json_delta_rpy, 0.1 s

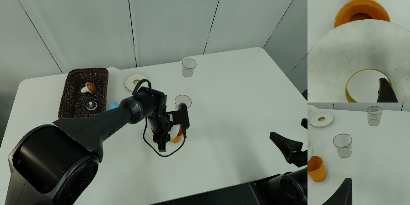R 113 -285 302, 86 14 -48, 15 -99 -2, 100. L 248 4 126, -2 -18 -98, -98 18 -1, 44. Camera 1 96 711, 55 -13 -83, -22 -98 0

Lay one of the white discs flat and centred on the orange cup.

{"left": {"position": {"x": 0.4, "y": -5.8, "z": 0.3}, "rotation": {"roll": 0.0, "pitch": -0.2, "yaw": -1.9}, "grip": 0.31}}
